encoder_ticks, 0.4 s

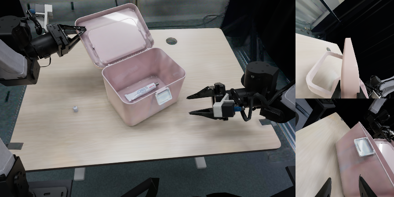R joints 42 114 33 62 -44 -62, 226 -39 81, 3 97 -22, 66 14 74, 41. L joints 4 113 46 70 61 -60, 443 284 182, 55 -83 3, -47 -28 84, 18. Camera -119 136 566, 61 -8 -79, -7 -100 4
2525,3342,2421,2755,1543,1343,41,2095,3339,2576,2842,2739,1368,18

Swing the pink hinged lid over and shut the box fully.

2524,3341,2421,2756,1542,1342,42,2067,3199,2509,2799,2723,1631,12
